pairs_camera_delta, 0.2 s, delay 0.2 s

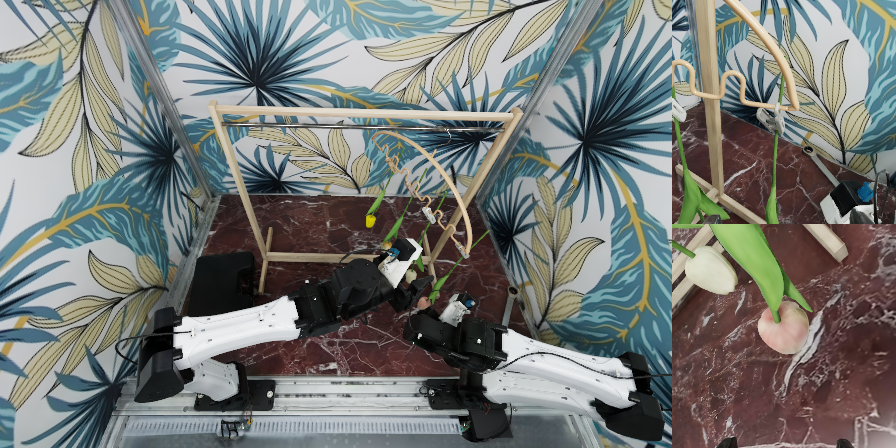R 242 256 745, 2 0 100, 72 69 -1, 44. L 174 97 591, 86 -27 42, 49 61 -62, 57. Camera 879, 2 -62 -78

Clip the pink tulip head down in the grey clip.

R: position x=+2 y=+2 z=+1 rotation rx=-0.2 ry=+0.7 rz=-0.4 grip=+1 | L: position x=+0 y=+0 z=+0 rotation rx=+0.0 ry=+0.0 rz=-0.1 grip=+1
